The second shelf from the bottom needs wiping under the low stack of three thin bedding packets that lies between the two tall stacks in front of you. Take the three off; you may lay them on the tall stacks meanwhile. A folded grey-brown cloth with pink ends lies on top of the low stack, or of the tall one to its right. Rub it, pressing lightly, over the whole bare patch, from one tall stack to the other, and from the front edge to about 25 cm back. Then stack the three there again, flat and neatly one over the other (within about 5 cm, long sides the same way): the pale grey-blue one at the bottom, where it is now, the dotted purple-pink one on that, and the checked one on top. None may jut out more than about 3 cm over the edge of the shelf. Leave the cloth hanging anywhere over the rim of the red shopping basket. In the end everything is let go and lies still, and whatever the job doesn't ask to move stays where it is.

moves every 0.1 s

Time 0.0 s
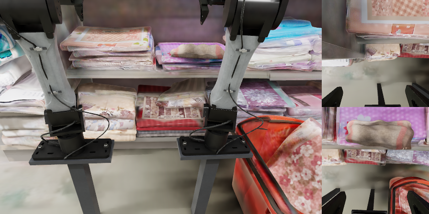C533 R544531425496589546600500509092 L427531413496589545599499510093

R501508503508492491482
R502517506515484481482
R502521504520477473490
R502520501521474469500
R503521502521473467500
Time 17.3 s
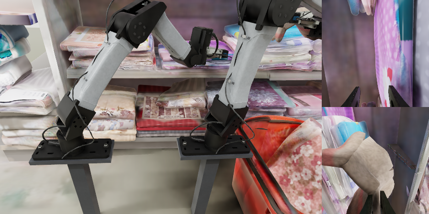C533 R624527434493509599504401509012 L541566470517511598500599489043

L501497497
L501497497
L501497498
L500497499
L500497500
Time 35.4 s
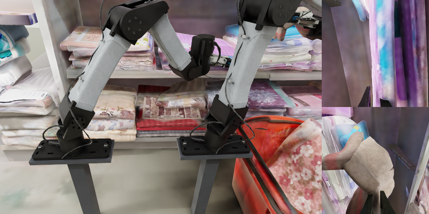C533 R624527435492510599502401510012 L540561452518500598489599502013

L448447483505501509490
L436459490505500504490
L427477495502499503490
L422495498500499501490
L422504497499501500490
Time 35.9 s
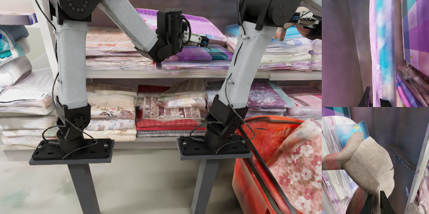C533 R624527435492510599502401510012 L510542447516494598491599508013

L422509495499503498490
L423511494499504496490
L424511493500505494490
L426512493499506494490
L431515493499507494490
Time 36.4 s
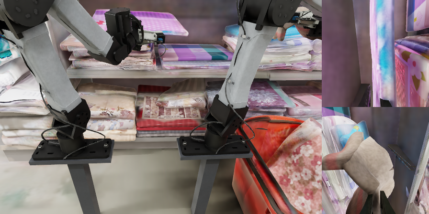C533 R624527435492510599503401510012 L471542444511490599498599510013

L437517494498508495490
L450526495497509496490
L460531495497510496490
L478536496496511498490
L489540498495510499490
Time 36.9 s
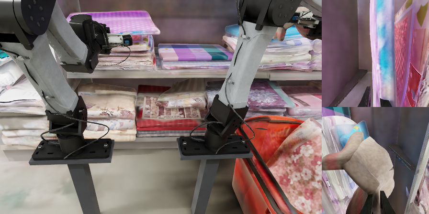C533 R624527435492510599503401510012 L447545442511485598505599515013

R471506502498500500490 L501545501493509500490
R443512504496500500490 L504549502491507500490
R418515505494500499490 L503540502491504500490
R408511508494499497490 L500530502493502500490
R413514512494500497490 L498521502495500500532
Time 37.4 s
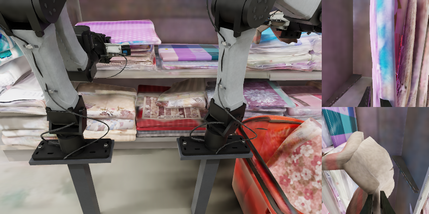C533 R599531436491515598502401516012 L448553441518486597507599513018

R420521516493502498490 L497519502495499501532
R426527525492503500490 L499524485492499501540
R431529531492505500490 L501529467491499500540
R440528539492507500490 L513527460492499500539
R448528542492509500490 L525535466488499501519
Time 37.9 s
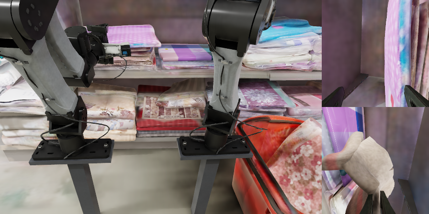C533 R564538449485524596498403524012 L452550431521482596507598517090

R461528549492509500490 L542542482485497502482
R470531556492510500490 L551541493485494503478
R482524565493509499490 L557547505483490505489
R487512570496508498490 L557543513484487506500
R491507573498506498490 L557541519486486506500
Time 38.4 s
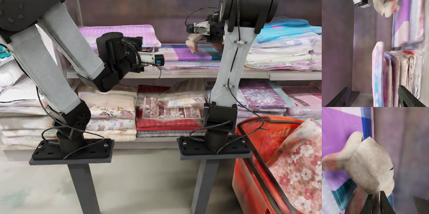C533 R551551475490538592499407538012 L483556428529492596507600506071

R490507573498504498490 L557540519488486506500
R491509568498503499490 L558545520488487506500
R491510562497502499490 L559547520489489506500
R493511555496501499490 L553549523489490505500
R493511552495500499490 L549551524489492506500
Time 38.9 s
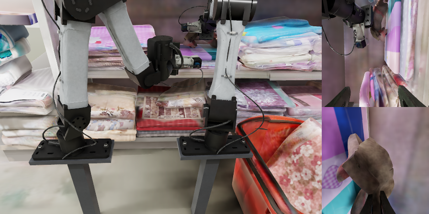C533 R550557503494544590499410544012 L512563437522499598505600500071

R494511549495499499490 L539549525491493505500
R493513548495499499490 L532546525492495505500
R492516548495499499490 L521544527492496506500
R491517549495498499490 L514543529492497506500
R490511532497498499490 L509541530493498506500
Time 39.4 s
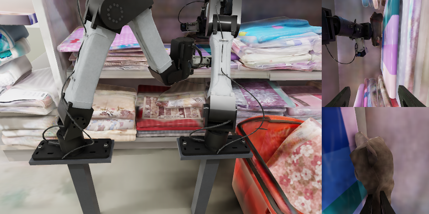C533 R552563523495553585500415553012 L525566448518501598506600498071

R490504516 L505542533493498506500
R489498504 L503543522493499507500
R489494503502498498490 L502543510493500507500
R489498502 L501543503492501507500
R489498502 L501542502492501507500
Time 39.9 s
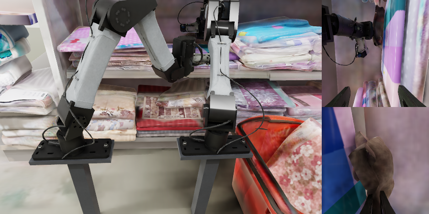C533 R551564525495553584499415553012 L526566454516501599507600498071

R490498502 L500541502492500507500
R494499501 L500540502493500507500
R497500501 L499535501494500506500
L498524501496500504500
L498512500
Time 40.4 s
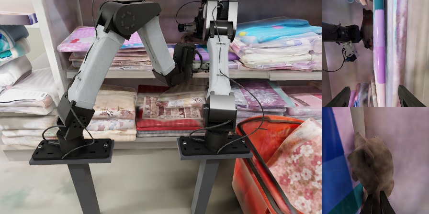C533 R549563525494553585497415553012 L526575455517507598501600492071

L499506499
L499505499
L499505499
L499504499
L499504499
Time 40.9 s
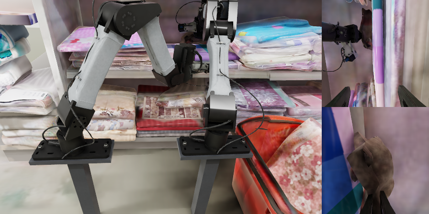C533 R549563525494553585497415552012 L526576455516508598501600492071

L499503499
L499503499
L499502499
L499502499
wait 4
R500514498
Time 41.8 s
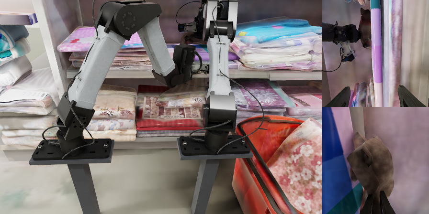C533 R549563526494551586497414551012 L526577455516508598501600491071

R501527495
R501543489493500501490
R501541485490501501490
R501538486489501501490
R502550484486501501490
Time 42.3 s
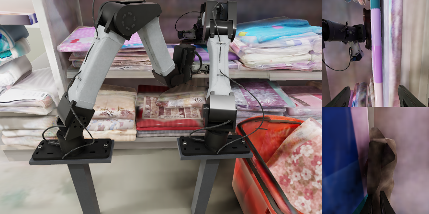C533 R549571526494552585497415552012 L526577455516508598501600491071

R500549475485501501490
R499548466486501501490
R498546459485500502490
R496545456484500502490
R494542455485499503490
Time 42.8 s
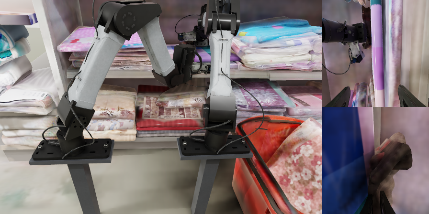C533 R550572519496552585497415552012 L526577455516508598501600491071

R493543455485498503490
R492543454485498503490
R492543454485498503490
R492543453485498503490
R491543452485498503490
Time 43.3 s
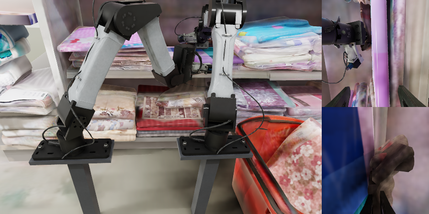C533 R549572508496552585497415552012 L526577455516508598501600491071

R491544451485498503490
R490544451484498503490
R491544459484498503490 L500498501
R492544466484498503490 L500496502
R494533476488498503490 L500496502
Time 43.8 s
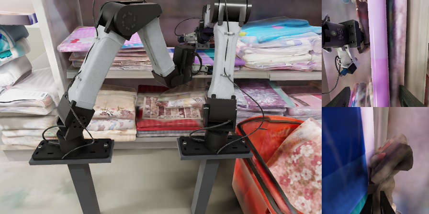C533 R548570502496551586497414551012 L526577454517509598500600491071

R495519483492498502490 L500496502
R496507487495499502490 L500496502
R497493492500499501490 L500496502
R497479492 L500496502
R497467491 L500496502
R497466492 L500496502
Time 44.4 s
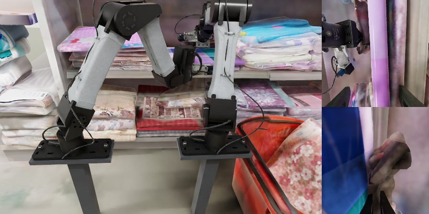C533 R548568501496554584497416554012 L526577454517509598500600491071

R497472493 L500496502
R498476496503499501490 L500497502
R498476496503499501490 L500496502
R498477497504499501490 L500496502
R498481499503499501490 L500496502
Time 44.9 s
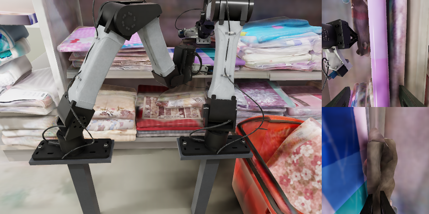C533 R548563500495553585497415553012 L526577454517509598500600491071

R499490499 L500497502
L501497501
R500504499 L501497501
R500504500 L501497500
R500504500 L501497500
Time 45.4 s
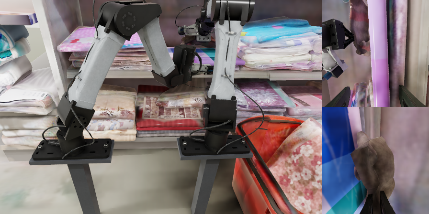C533 R547561500494552585497415552012 L525577454517509598500600491071

R500504500 L501497500
R501503500 L501497500
R501503500 L501497500
R501503500 L501497500
R500503500 L501497500
R501503500 L501497500
R501503500 L501497500
R500503500 L501497500
R501503500 L501498500
R500503500 L501498500
R501502500 L501498500
R500503500 L501498500
R500503500 L501498500
R500502500
R501502500
R500502500
R502487482505500500490
R503472464510500501490
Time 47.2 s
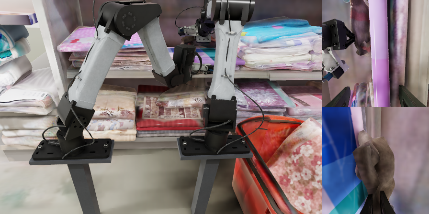C533 R547562497494552585498414551012 L526577455517509598500600491071

R506460446513500501490
R510446441516500501490
R518450435515500501490
R522462432513500501490
R525473428510499501490
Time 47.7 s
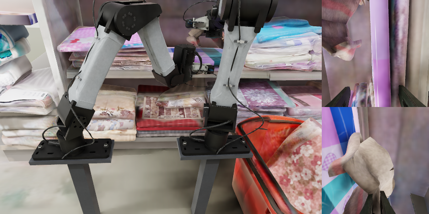C533 R553545472494536593501407536012 L526577455517509598500600491071

R526478426509499500490
R525479425508497499490
R523481424507496499490
R525483431508495498490 L512500497500499500485
R525484437508494498490 L524500496501498500485
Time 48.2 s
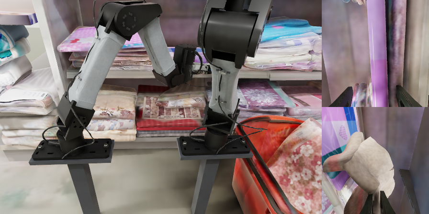C533 R569535441499525597504403525012 L527576455516508598501600492060

R535489455507492498490 L532499497502497500492
R542491469506491499490 L535505494
R553492486506490499490 L532516495498498505487
R562485496507490497490 L532520497497499505488
R567483501508491496490 L525518501497501505494
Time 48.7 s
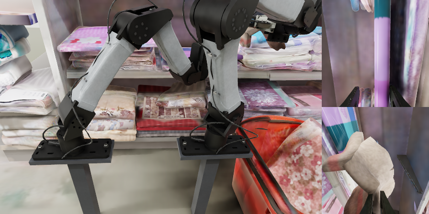C533 R596533431498519598508402519012 L540572457512504599504600496045

R569479501509492495490 L518516504497502504500
R570481501508494495490 L510517502497502504500
R572483500507495496490 L507518499497502504500
R546487499505496496490 L505519497497502504500
R520491498504496496490 L505519496497502504500
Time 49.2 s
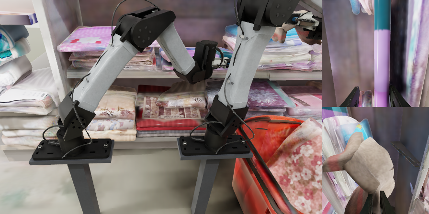C533 R624529433495512599507401512012 L543572459511504599504600496045

R501492498503496496490 L504519496497502504500
R499492498502497496490 L504519496497502504500
R501494498502499496490 L503518497497502504500
R502496498501499496490 L502517497497502504500
R503498498 L502513497498502503500
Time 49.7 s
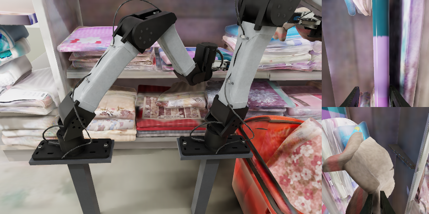C533 R624527433492510599504401510012 L543574459512505599502600494045

R502499499 L501508497
R502501499 L500506497
R501502500 L500505497
R501502500 L500505497
L499505497
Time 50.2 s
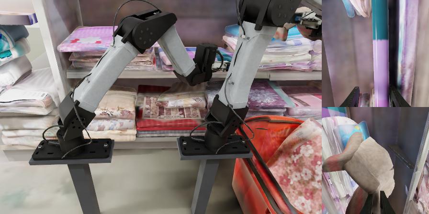C533 R624527432492510599502401510012 L544575458513506599501600494045

L499504498
L498502499
L497501501
L496500501
L497500502
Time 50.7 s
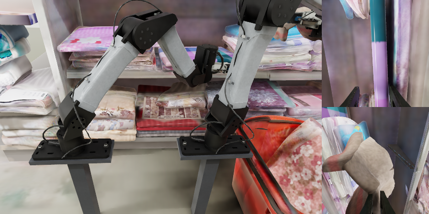C533 R624527432492510599503401510012 L544576458514507599501600493045

L497500502
L497499502
L498499501
hold
L503499505500498499500
L508498510500497498500
L513497515500496497500
L514496517500495495500
L510496512501496495500
L504498507500497496500
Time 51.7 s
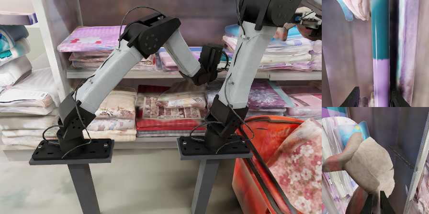C533 R624527432492510599503401510012 L549576461512506599503600493045

L501498504500497497500
L501498504500498498500
L501498504
L501498504
L501498503
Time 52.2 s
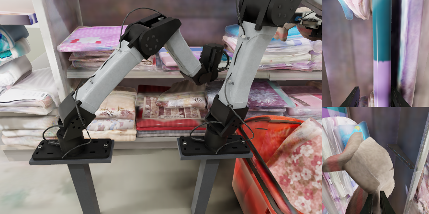C533 R624527432492510599503401510012 L549576462511506599504600493045

L500498502
hold
hold
hold
L500499501500500500460
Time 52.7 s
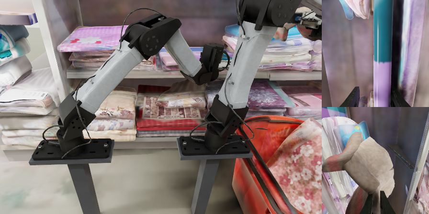C533 R624527432492510599503401510012 L549577462510507599504600493033

L500499500500500500460
L500495500501500498479
L500492501502500498482
L500492500502500498482
L500492500501500499482
L495488495503502500490
L491483490505504501490
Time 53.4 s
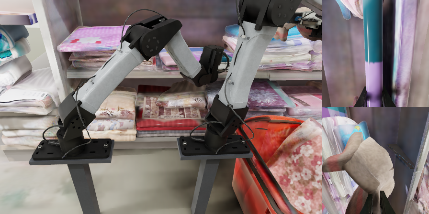C533 R624527432492510599503401510012 L548578461511506599503600493020

L487479484506505504490
L485471482507506505490
L486461479507506507490
L489454476508506509490
L495455482507505506490
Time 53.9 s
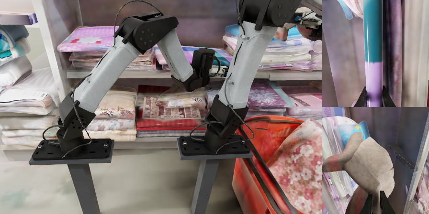C533 R624527432492510599503401510012 L542577456515504599495600497020

L499460488507504503490
L502464492506503500490
L502466493505503499490
L502465493505503498490
L502465493505503498490
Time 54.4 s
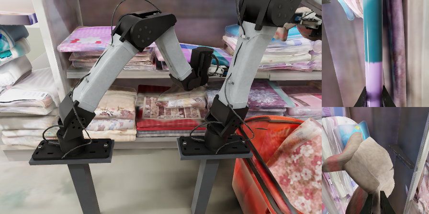C533 R624527432492510599503401510012 L541575455516503599491600499020

L503467494505502497490
L503473495504502497490
L502484497502501498490
L501495499
L500503501
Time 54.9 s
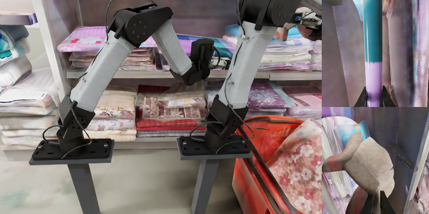C533 R624527432492510599503401510012 L542566453518498598494600503020

L500504501
L500505501
L501499495499500509490
L502493489499500517490
L499479484500500521490
L496464482502500518490
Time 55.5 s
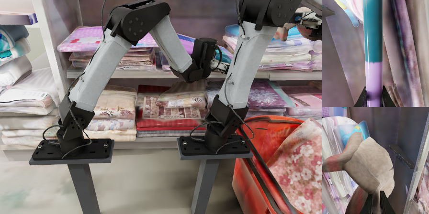C533 R624527432492510599503401510012 L543566450520505598476597500020

L485451484504500512490
L474448486504498507490
L459453488504498501490
L449459489503498497490
L437469492502498493490
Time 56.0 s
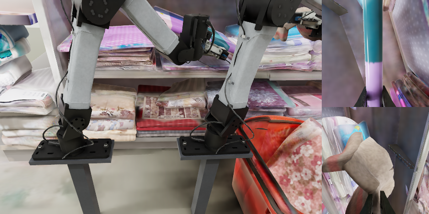C533 R624527432492510599503401510012 L531546442522501598471596505020

L429474496502497489490
L423482496502498487490
L422487495501499485490
L423494493501501486490
L426498492501502486490
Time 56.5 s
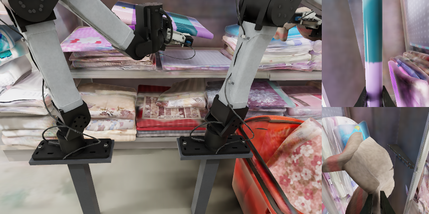C533 R624527432492510599503401510012 L495539438516495599486599507020

L427502492500503487490
L428505492500504487490
L432509492500505489490
L438513492499507490490
L451521493498508492490
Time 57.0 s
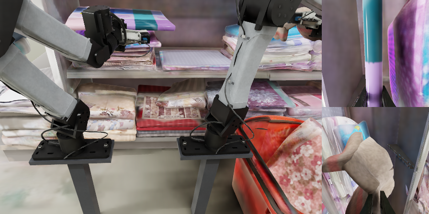C533 R624527432492510599503401510012 L460540434510490599499599510020

L462525494498510493490
L480529497497510495490
L491529499497510496490
L502527501498509497490
L504529503497506498490
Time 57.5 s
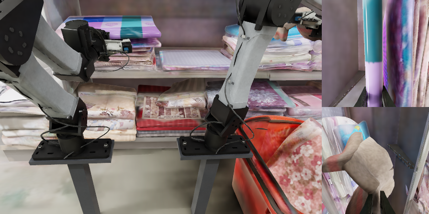C533 R624527432492510599503401510012 L450548431516487598505599512020

L503526504495504499490
L500520505494501499490
L497511505496500498532
L497509505497499499532
L497511506496499499523
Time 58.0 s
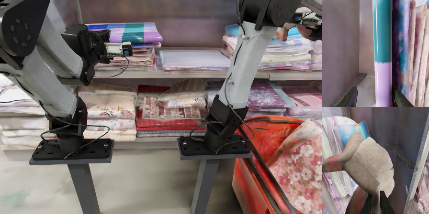C533 R624527432492510599503401510012 L451549431519485597505599514051

L497520507492499499500
L497518507492499499500
L498513505494499499500
L501508485496500499540
L504506465498500499540
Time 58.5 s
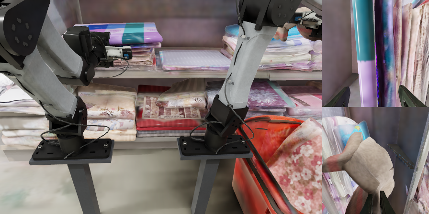C533 R624527432492510599503401510012 L451554430518493598505600507081

L518502457498501499521
L530507462495501499500
L545511479490500499500
L553514493486497500500
L559511504483494500500
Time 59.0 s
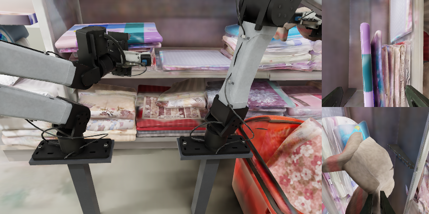C533 R624527432492510599503401510012 L474555417533504594504600494092

L561508509482492500500
L562508511482492499500
L564507511482494497500
L564508515482496494500
L565508519481498492500
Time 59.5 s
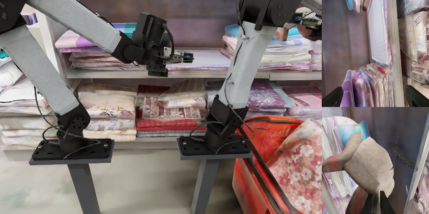C533 R624527432492510599503401510012 L504561423532533589499594466092

L562515526478501491500
L562520530476503489500
L561526536473506487500
L556531543471507487500
L551533543471508487500
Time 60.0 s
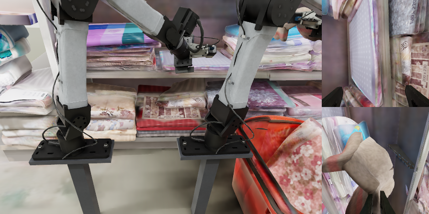C533 R624527432492510599503401510012 L527571440537557573505577437092

L550532540472509487500
L544530534477509488500
L539529531480508490500
L528528526485506493500
L521527525490505495500
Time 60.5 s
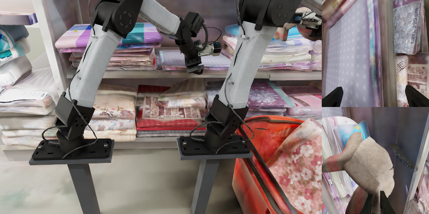C533 R624527432492510599503401510012 L542582457548569554508558419092

L512519513493504497500
L506512503495503498500
L504506496497502499500
L504504496
L503504497
